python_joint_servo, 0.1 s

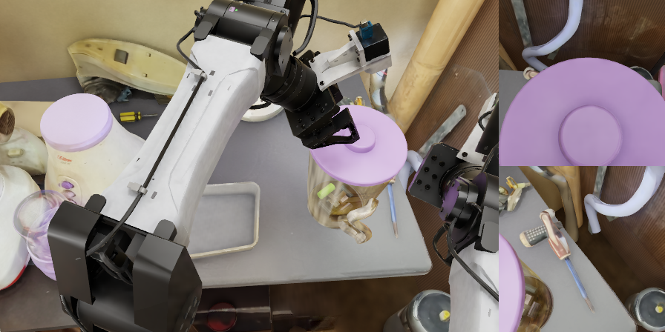R joints -33 60 63 -50 -1 5, 250 -298 244, 59 -35 -73, -59 -81 -9, 42. L joints -29 114 118 -65 38 47, 357 -180 256, 3 -72 -69, -100 -6 2, 70. Camera 6 4 701, 54 -8 -84, -14 -99 1
right.servo_j([-0.579, 1.046, 1.102, -0.876, -0.026, 0.090])
right.gripper.move(0.042)
left.servo_j([-0.514, 1.992, 2.062, -1.138, 0.662, 0.813])
left.gripper.move(0.070)

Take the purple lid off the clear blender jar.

left.servo_j([-0.546, 2.008, 2.051, -1.097, 0.650, 0.787])
left.gripper.move(0.064)
